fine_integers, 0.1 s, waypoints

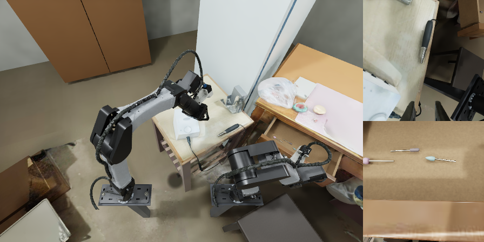R 125 -465 36, 60 -40 -70, -61 -79 -7, 0. L 278 -100 165, 5 -60 -79, -64 -63 44, 23. Camera -171 6 835, 54 -1 -84, 0 -100 1
12509,-46531,3577,25732,-9187,11243,0,27808,-9974,16480,23833,-8330,3528,2296

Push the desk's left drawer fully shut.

15270,-51088,5320,24690,-8905,11439,0,27806,-9973,16482,23861,-8391,3586,2410
